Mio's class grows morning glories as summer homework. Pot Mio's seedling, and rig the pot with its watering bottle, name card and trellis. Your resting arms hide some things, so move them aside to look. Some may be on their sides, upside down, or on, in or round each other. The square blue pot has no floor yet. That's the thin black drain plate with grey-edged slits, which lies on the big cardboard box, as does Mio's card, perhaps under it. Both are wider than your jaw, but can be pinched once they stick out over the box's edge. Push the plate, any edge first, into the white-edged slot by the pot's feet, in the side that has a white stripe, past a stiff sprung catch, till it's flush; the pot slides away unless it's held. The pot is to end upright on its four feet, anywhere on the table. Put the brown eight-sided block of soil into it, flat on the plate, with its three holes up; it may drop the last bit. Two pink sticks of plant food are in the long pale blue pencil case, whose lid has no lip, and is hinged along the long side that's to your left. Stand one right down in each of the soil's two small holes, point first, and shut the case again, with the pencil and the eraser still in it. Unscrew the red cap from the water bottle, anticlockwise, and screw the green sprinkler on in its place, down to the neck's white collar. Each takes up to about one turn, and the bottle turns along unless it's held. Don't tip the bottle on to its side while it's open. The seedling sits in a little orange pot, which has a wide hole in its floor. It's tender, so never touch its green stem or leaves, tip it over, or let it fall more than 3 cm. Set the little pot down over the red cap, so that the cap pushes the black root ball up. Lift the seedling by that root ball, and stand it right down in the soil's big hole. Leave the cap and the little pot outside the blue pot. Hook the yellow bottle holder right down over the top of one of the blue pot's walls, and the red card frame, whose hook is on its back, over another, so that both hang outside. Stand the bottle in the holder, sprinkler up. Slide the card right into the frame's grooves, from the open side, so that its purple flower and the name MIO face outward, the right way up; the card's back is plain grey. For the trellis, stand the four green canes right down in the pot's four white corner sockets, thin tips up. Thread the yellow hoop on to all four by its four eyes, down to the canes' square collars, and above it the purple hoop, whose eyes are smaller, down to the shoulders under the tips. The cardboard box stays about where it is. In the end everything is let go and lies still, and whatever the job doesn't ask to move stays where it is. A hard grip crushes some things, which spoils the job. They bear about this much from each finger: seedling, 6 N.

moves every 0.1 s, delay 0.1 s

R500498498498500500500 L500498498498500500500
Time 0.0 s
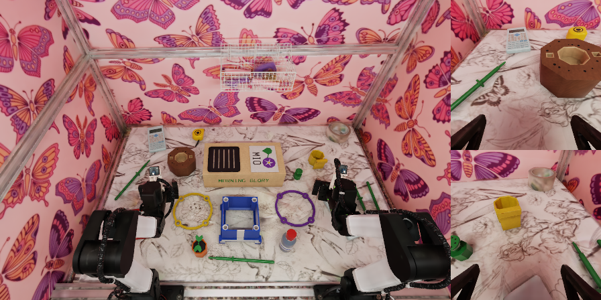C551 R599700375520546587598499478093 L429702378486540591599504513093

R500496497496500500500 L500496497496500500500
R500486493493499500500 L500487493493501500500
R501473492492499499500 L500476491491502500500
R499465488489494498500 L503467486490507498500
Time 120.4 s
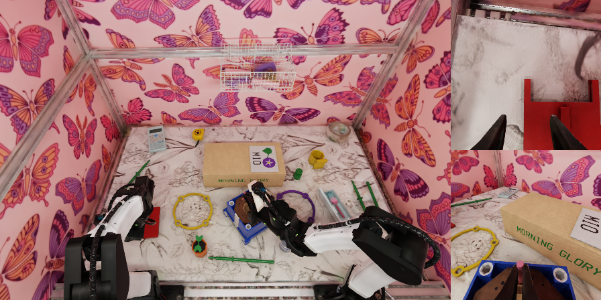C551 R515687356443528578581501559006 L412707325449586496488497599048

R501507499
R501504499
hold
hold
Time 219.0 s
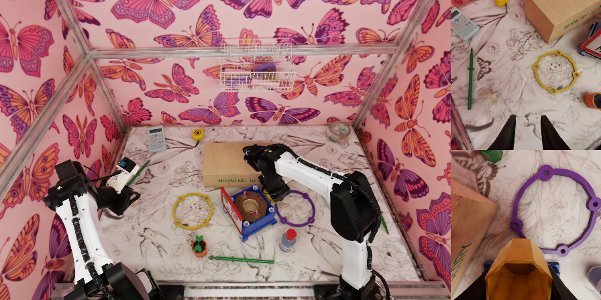C551 R546699361523596513548500412055 L424667346537576553584498446028

hold
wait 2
R499500499
R497501499
R495504498
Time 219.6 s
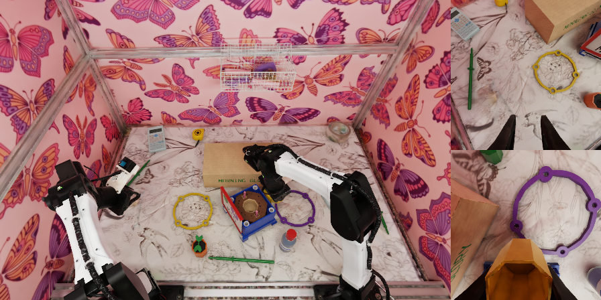C551 R546698361524596513548500412055 L424667346537576553584498446028

R493507498
R495509499
R497511502
R499513503500501502490
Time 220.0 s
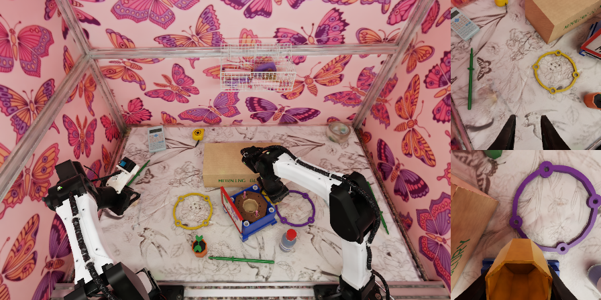C551 R544699360524596514549500413055 L424667346537576553584498446028

R498514503
R499512503499501502490
R499509503
R499507503
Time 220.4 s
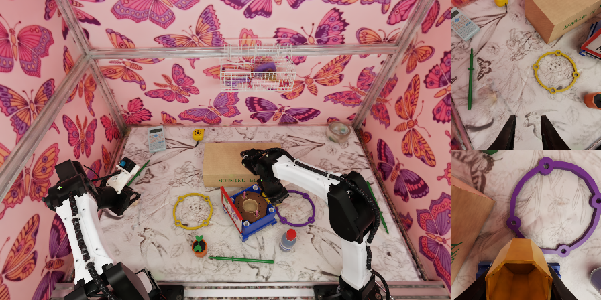C551 R545701359524596513549500413055 L424667346537576553584498446028

R498507502
R498506502
R498505502
R498505502
R498505502
R498505501
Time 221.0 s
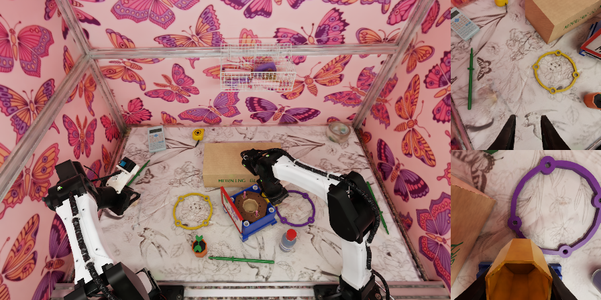C551 R544702360524596514549501413055 L424667346537576553584498446028

R499505501
R499503500
hold
hold
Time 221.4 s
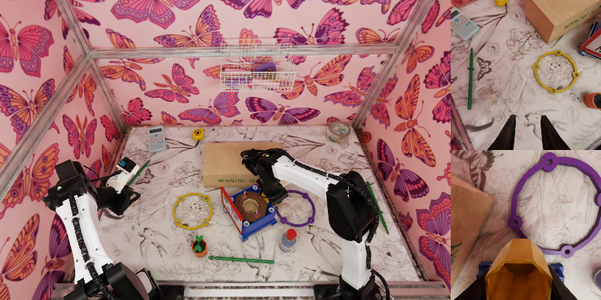C551 R544703360523597513548501412055 L424667346537576553584498446028

hold
R500501500500500500516
R500501500500500500516
R500501500500500500515
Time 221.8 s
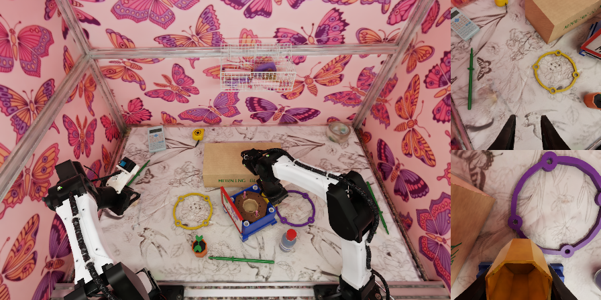C551 R544703360522597513548501412062 L424667346537576553584498446028

hold
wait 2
R500492496499499499500
R499485492498499498500
R498467486496499497500
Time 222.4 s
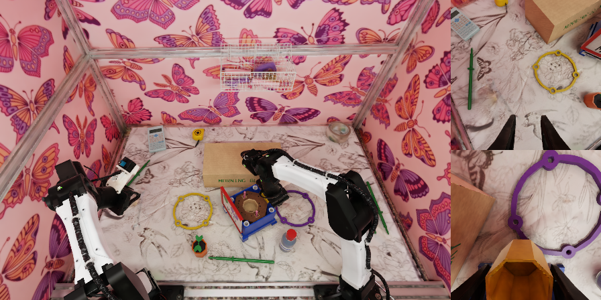C551 R544703360523597512548500412069 L424667346537576553584498446028

R497450483496500496500
R496440476496495500500
R498440467494491502500
R504447452492482507500
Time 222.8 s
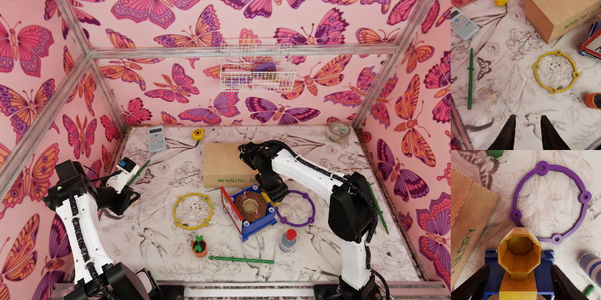C551 R542693359523597511549498413069 L424667346537576553584498446028

R506449444493475512500
R509462431491467515500
R511477422489461515500
R511491426489461513500
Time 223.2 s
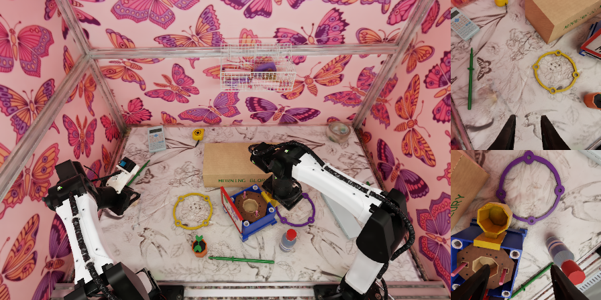C551 R545679341510599507568498427069 L424667346537576553584498446028

R511497434490464511500
R507498455494472508500
R505497471497479505500
R500497486499486503500
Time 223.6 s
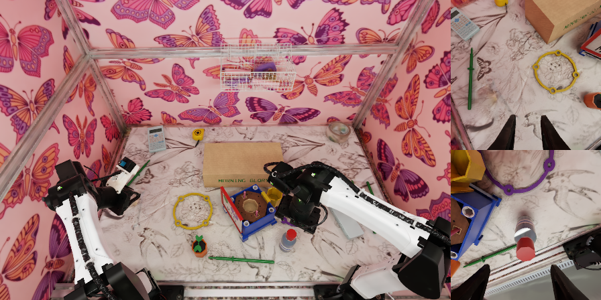C551 R550679323500600499588499452069 L424667346537576553584498446028

R499497492499491502500
R498496494500495502500
R499496495500496502500
R499496495500497502500
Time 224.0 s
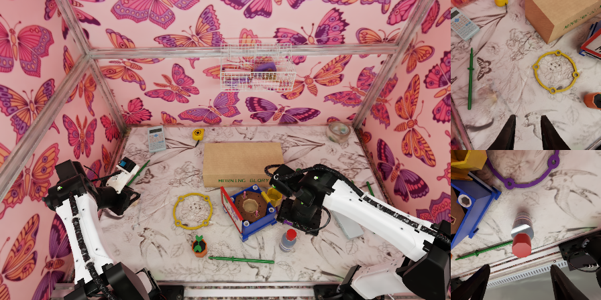C551 R551679322500600498591500458069 L424667346537576553584498446028

R499496495500498502500
R499496496
R500498497
hold
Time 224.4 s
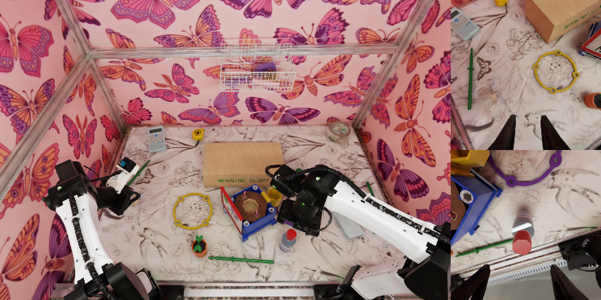C551 R550678321498600498592501460069 L424667346537576553584498446028

hold
hold
hold
R499504501501500500481
R497508502501500501481
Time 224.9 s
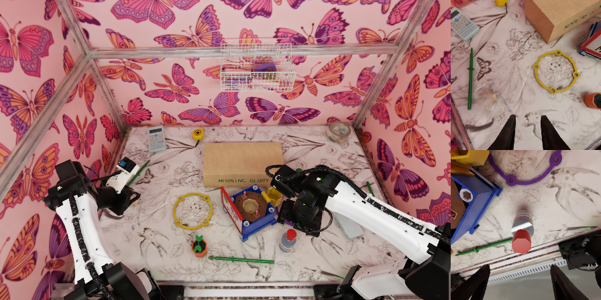C551 R550678320498600498592501460069 L424667346537576553584498446028

R495517505502500502489
R492523508504501503500
R491527508504501503500
R491526508504501504500
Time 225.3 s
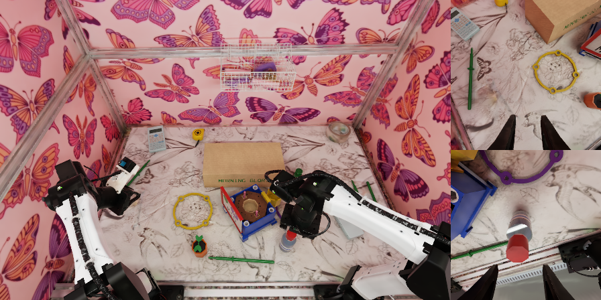C551 R551684319499600497592499461051 L424667346537576553584498446028

R493521508504501503500
R495516507503501502500
R496507506503501502500
R498503504502501501500
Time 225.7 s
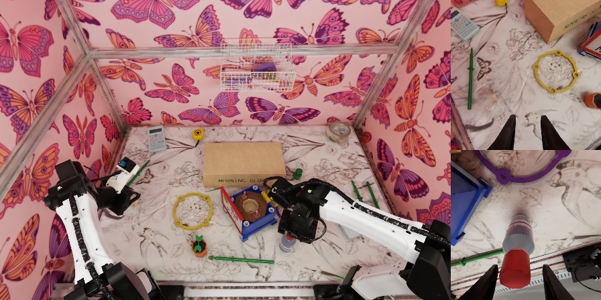C551 R551691319499600497592500461051 L424667346537576553584498446028

R498501504
R498500504
R498500504
R498500504
R498500504
R499500504
